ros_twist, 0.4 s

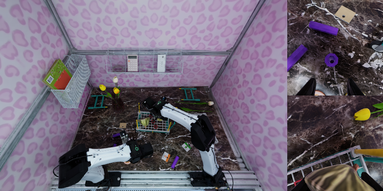R 386 -56 108, 46 -26 -85, -42 -91 5, 71. L 174 171 84, 56 32 -77, 49 -87 0, 46. Camera -81 59 886, 63 1 -77, 0 -100 -1

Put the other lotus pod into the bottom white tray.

right_twist: {linear: {x: -0.005, y: -0.003, z: -0.011}, angular: {x: -0.02, y: 0.02, z: 0.00}}
right_gripper: {position: 0.061}
left_twist: {linear: {x: 0.000, y: 0.000, z: 0.000}, angular: {x: 0.00, y: 0.00, z: 0.00}}
left_gripper: {position: 0.045}
